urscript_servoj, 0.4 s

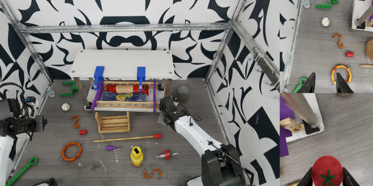R joints 18 83 57 -36 14 35, 340 -228 119, 51 -7 -86, -31 -95 -11, 48. L joints 17 61 65 -59 8 11, 268 367 225, 57 5 -82, 9 -100 0, 36. Camera -110 -83 889, 63 0 -77, -1 -100 -1
servoj([0.3221, 1.4459, 0.9956, -0.6262, 0.2367, 0.6146]) # right
rq_move(123) # right
servoj([0.2968, 1.0595, 1.1292, -1.0227, 0.1338, 0.1988]) # left
rq_move(155) # left

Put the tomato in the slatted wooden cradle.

servoj([0.4987, 1.4373, 1.0228, -0.7397, 0.3254, 0.7613]) # right
rq_move(137) # right
